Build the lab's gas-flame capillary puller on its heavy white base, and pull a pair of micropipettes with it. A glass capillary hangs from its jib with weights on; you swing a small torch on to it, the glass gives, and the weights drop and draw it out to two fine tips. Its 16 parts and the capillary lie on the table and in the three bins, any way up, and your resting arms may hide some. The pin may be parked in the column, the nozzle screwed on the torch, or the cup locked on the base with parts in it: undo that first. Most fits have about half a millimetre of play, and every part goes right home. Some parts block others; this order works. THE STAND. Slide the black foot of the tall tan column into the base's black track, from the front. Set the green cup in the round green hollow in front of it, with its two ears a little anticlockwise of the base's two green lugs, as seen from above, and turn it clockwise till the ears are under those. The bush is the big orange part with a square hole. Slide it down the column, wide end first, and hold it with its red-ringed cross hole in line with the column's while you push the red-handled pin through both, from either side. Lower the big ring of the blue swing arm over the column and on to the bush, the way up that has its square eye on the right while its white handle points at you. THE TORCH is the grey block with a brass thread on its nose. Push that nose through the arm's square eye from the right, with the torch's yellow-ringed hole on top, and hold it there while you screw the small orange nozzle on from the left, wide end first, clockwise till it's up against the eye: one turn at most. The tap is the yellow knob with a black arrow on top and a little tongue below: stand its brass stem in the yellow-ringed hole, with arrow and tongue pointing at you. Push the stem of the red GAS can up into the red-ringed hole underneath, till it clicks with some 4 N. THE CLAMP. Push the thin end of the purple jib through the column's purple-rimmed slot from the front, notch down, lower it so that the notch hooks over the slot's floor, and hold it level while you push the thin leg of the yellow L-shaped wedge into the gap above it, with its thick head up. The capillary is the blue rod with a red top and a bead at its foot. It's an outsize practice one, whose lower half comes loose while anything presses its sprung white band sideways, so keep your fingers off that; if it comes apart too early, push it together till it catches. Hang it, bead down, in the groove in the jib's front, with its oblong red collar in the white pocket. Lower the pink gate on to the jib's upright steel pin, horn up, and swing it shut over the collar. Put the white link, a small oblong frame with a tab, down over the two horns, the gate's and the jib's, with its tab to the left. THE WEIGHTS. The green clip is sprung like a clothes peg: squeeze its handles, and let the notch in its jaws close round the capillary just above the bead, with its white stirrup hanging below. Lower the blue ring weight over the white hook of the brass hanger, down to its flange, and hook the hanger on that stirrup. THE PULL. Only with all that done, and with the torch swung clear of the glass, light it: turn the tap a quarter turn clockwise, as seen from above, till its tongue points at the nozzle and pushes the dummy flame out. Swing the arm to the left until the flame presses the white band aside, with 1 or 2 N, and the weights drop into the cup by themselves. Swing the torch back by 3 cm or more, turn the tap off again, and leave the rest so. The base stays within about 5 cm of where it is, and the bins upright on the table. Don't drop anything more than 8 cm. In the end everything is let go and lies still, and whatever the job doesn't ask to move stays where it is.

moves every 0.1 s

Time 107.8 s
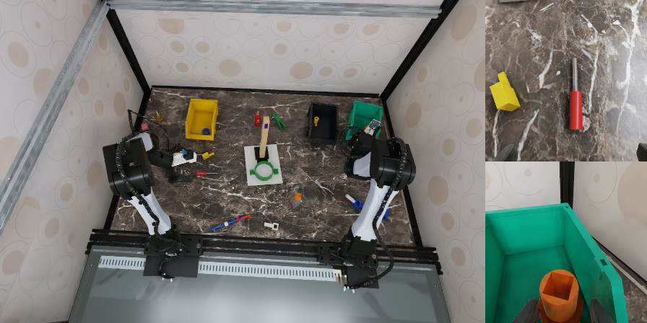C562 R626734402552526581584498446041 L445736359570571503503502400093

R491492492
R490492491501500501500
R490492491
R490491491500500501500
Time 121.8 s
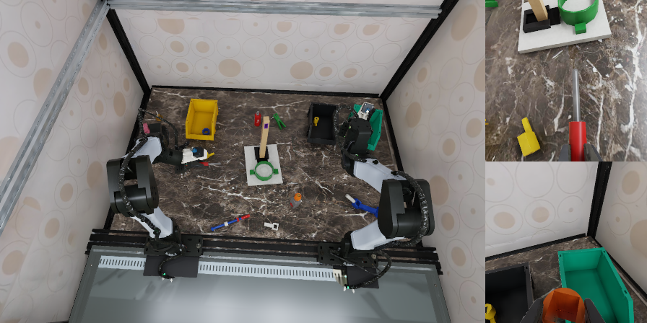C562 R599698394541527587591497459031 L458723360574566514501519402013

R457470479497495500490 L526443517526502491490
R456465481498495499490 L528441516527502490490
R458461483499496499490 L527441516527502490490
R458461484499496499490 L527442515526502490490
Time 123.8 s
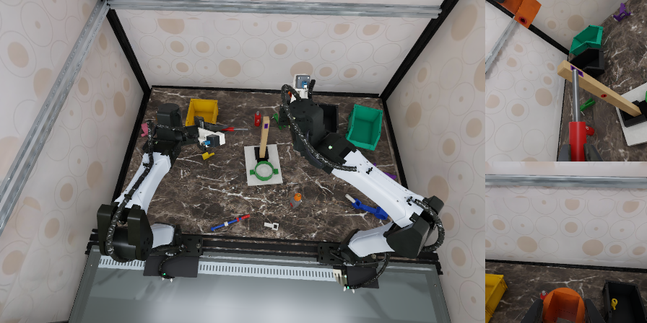C562 R530649378497523597600499503031 L483678367590525535504576435013

R479504503499490500490 L500486504507498499490
R475507503499487500490 L499491505505498500490
R472507504499486500490 L499495505503498500490
R465510506500483501490 L499498504
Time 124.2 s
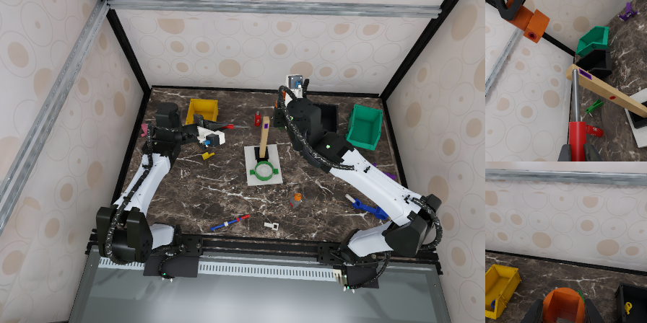C562 R524650378485525596599499515031 L483675368590522537506579439013

R461513508500481501490 L499499503
R469510507500484501490
R477516506500488501490
R483518505501492501490
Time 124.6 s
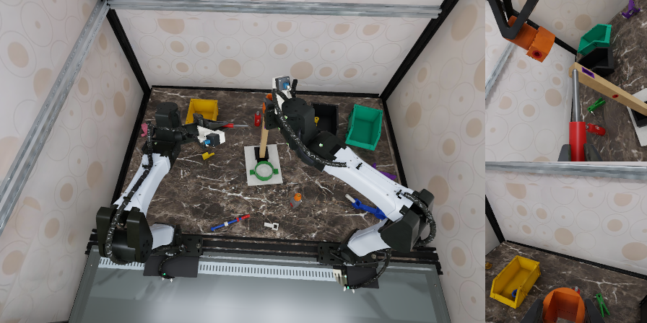C562 R515654379470526592595500531031 L483675368590522538506580440013

R488518506501495501490
R494517506
R498515506501500500490
R501512506
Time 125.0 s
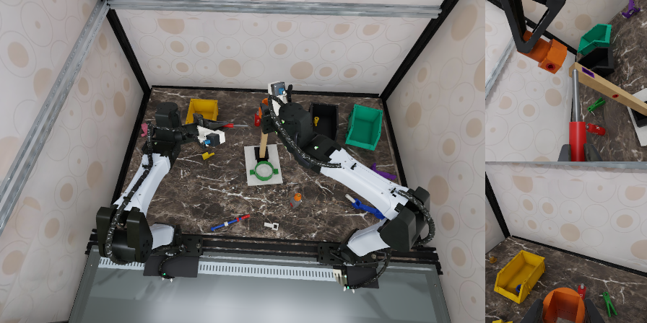C562 R513659379467527591594500534031 L483675368590522538506580440013

R502510506
R502509506
R502510505
R502511505
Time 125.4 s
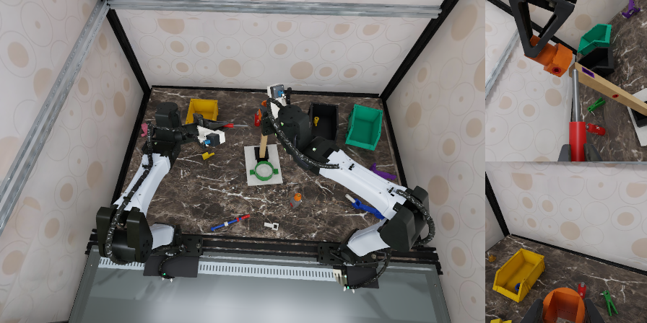C562 R513662379467527591594500534031 L483675368590522538506580440013

R503511505
R503510504501501500490
R503506504
R503502505
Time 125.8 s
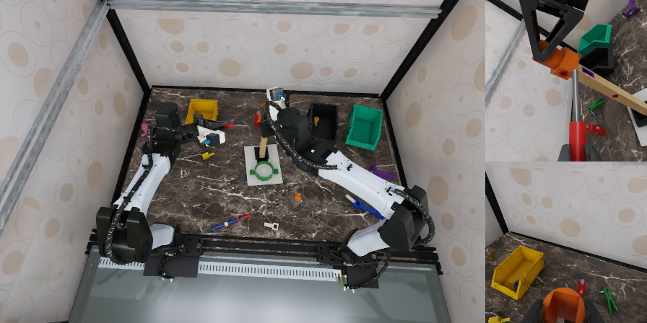C562 R513664379467528590594500534031 L483675368590522538506580440013

R503501505
R503501505
R503502504
R502502504
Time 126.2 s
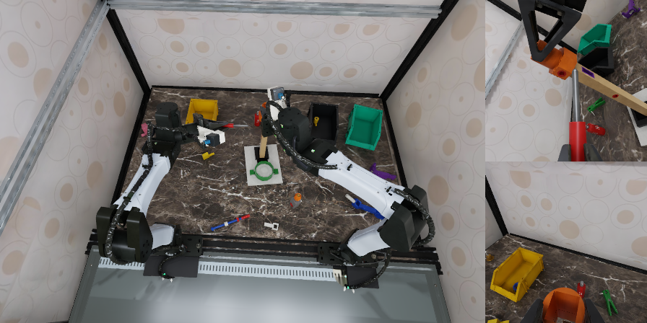C562 R513664380468527591594500533031 L483675368590522538506580440013

R501502502
hold
hold
R500502501
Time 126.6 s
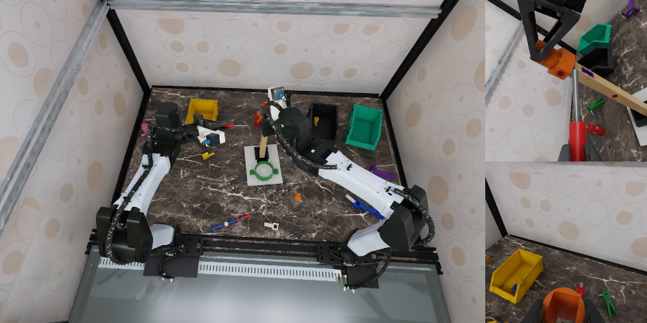C562 R513664380468526591594500533031 L483675368590522538506579440013

R500502501
R500502500
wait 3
R501504500
R502507501
R502507501
R502502501
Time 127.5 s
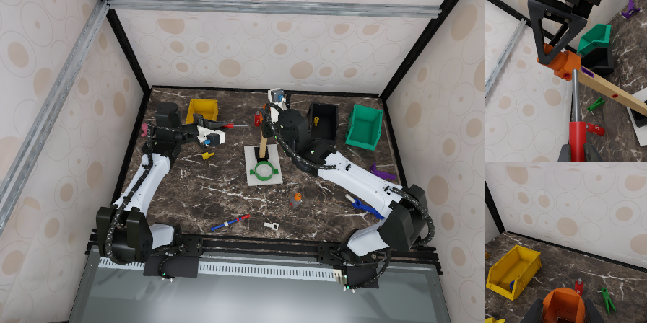C562 R514667380469527591594499533031 L483675368590522538506579440013

R500497500
R500496500
R500497500
R500497500
R500497500
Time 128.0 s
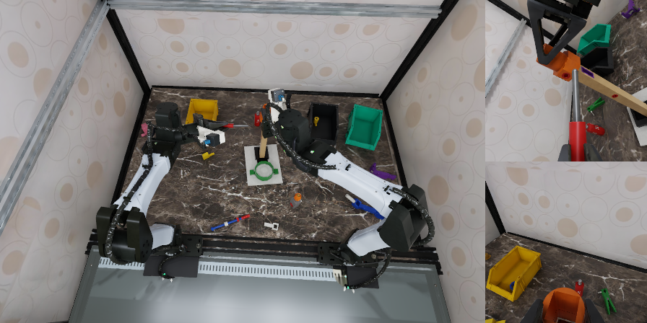C562 R514666380468527591594500533031 L483675368590522538506579440012

R500498500
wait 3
R500500500
R500501500501501500490
R500504500
R501507499
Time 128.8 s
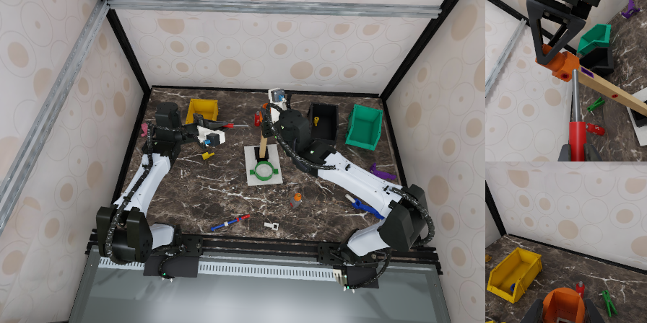C562 R514666381468525591594500533031 L483675368590522538506579440012

R501506499
R501507499
R500500500500500500490
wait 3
R501499499497500498490
R502499499495500497490
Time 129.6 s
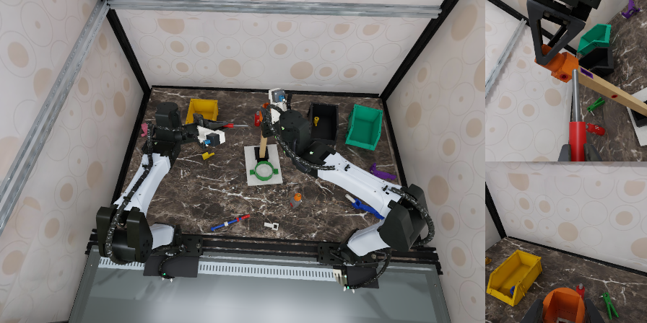C562 R514666381468524592594500533031 L483675368590522538506579440012

R502496499496500497490
R501494500498500499490
R501495500
R500495500
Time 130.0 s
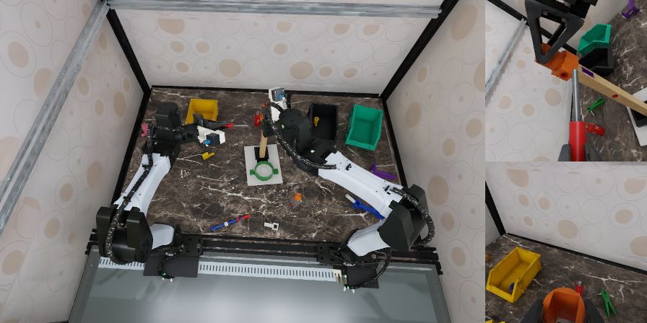C562 R514666381468526591594499533031 L483675368590522538506579440012

R500495500
R500495500
R500495500
R500495500
R500495500
R500497500
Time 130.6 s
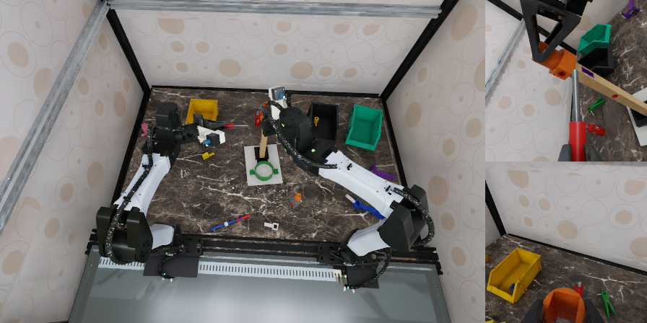C562 R514664381468526591594499533031 L483675368590522538506579440012

hold
hold
hold
hold
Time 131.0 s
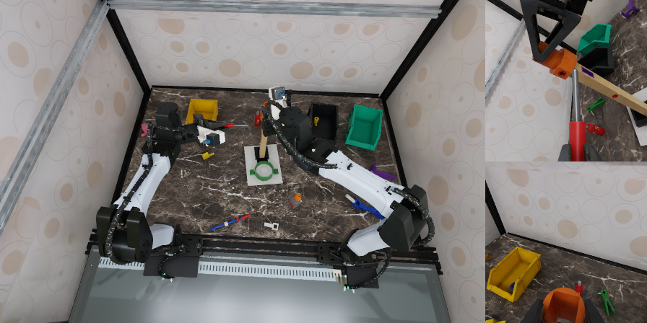C562 R514665381468527591594499533031 L483675368590522538506579440012

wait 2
R499502499
R498504498
R498504498
R499504498
R500504499
R500504498
R499504498
R499504498
R500504499
R501504500
R501502500
